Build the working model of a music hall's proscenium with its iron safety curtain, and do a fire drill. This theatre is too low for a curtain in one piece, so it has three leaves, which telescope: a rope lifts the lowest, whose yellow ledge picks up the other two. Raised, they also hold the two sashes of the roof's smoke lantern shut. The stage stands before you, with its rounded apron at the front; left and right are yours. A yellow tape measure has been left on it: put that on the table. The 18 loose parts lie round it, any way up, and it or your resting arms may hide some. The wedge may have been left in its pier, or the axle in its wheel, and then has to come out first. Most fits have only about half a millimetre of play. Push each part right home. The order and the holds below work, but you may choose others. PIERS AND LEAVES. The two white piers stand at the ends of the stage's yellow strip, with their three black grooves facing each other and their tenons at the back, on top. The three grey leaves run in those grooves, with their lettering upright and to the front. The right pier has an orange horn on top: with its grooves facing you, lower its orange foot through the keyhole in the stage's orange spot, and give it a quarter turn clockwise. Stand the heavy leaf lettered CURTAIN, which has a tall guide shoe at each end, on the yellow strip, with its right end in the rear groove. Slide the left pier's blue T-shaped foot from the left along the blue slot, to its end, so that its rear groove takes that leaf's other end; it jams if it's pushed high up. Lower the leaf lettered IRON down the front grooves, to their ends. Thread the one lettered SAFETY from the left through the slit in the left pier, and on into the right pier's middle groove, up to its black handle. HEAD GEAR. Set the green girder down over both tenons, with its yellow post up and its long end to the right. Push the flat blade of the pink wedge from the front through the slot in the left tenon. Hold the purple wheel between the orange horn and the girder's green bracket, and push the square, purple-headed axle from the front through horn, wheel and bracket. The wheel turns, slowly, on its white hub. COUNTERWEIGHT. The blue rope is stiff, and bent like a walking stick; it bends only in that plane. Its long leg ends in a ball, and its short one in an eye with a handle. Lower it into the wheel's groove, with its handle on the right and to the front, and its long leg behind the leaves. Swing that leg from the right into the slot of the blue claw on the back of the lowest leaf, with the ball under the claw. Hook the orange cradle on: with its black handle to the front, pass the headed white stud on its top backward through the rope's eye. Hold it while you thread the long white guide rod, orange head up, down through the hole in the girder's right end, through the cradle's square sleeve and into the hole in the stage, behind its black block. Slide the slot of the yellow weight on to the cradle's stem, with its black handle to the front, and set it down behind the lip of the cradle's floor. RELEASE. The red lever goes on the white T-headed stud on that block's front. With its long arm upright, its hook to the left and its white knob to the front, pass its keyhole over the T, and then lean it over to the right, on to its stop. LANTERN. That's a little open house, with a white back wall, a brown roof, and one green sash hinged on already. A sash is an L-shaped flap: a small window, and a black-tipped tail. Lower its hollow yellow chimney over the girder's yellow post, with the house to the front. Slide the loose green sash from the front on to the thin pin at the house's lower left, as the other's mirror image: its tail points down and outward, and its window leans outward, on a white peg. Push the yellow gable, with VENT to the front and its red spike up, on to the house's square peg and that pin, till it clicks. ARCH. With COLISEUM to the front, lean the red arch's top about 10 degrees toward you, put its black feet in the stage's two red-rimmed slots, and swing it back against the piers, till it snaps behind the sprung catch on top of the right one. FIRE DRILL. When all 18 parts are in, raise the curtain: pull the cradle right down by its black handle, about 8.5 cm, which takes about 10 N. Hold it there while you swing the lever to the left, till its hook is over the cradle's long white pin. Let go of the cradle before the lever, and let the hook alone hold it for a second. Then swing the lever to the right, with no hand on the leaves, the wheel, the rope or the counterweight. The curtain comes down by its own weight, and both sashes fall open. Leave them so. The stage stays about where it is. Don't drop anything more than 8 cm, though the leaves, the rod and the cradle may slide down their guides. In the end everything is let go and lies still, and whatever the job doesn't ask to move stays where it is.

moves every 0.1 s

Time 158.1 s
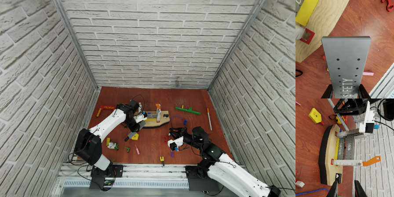C552 R538679327429540557483411542025 L487697338528596494558478422036

R469490495531489474500 L547469500480462486490
R467487495531489477500 L545470500480465487490
R466484496529491482500 L540473500482472489490
R467482497527492486500 L535476501485477491490
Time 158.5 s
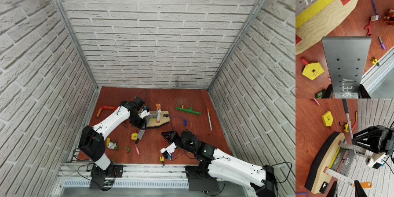C552 R525682322430546554454413515025 L498691338540591488576459449036

R467482499522493492500 L528480502490485493490
R467481499519494496500 L522483503494490494490
R470487505511496501500 L517485503497494495490
R472494510505498503500 L514487504498496495490
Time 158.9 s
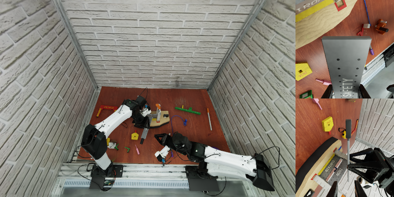C552 R516683321429547553445417500025 L503688338544588485579454460036

R479498514502500503500 L512488503499498496490
R482498513502501503500 L510489503500499496490
R488491510502501504500 L508490502501499497490
R491486508503501505500 L508490502501499497490
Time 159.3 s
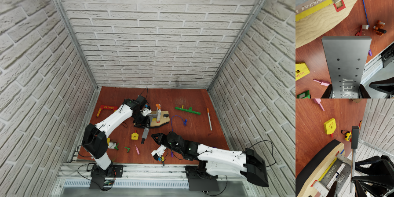C552 R512687323431549552442418501025 L504688338545588485579453462036

R494484506503501505500 L507490502501500497490
R495485505503500505500 L507490503502500497490
R496487505502500504500 L506491503502500497490
R496487505502501504500 L504495501
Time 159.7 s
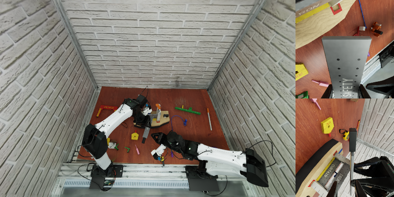C552 R511686324430547553444417500025 L505686339547587485579452462036

R496489504502501503500 L503497501
R497492502 L502498501
R499497501 L501498502
L501498502
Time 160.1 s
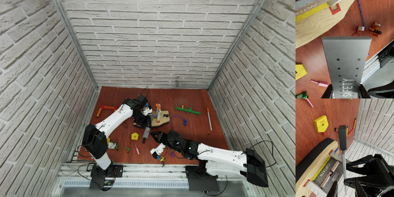C552 R510683324429545554446416499025 L506686339547587485579451462036

L501498502
L500498501
hold
hold
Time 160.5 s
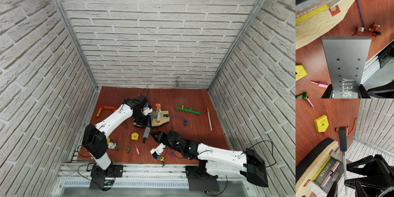C552 R511683325429545554446416499025 L506686339548587486578451462036

hold
R495504504
R490508508501499499500
R488509509
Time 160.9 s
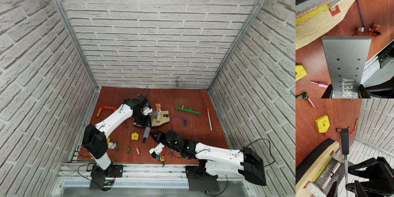C552 R509686326430546554444417499025 L506686339548587486578451462036

R488506509
R489500508502499503500
R488498507501499503500
R490498505501499503500
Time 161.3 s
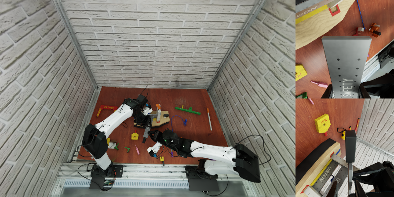C552 R506688328431546555444417499025 L506686339548587486578451462036

R491499504
R492500504
R493500504
R494500503
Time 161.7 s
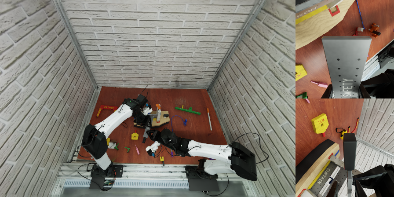C552 R504689330430546555444417498025 L506685339548587486578451462036

R495500503
R496500502
R497500501
R498499499
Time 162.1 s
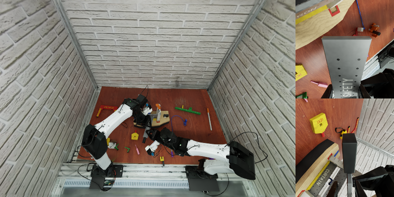C552 R503689331430545555445417498025 L506685339548587486578451461036

R498498499
R498499499
hold
hold
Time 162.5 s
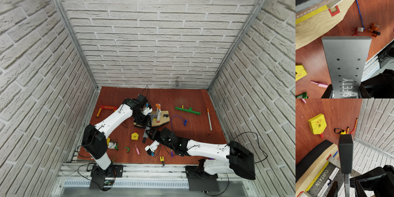C552 R503688330429545555445416498025 L506685339548587486578451461036

hold
hold
hold
R501501500500500500476
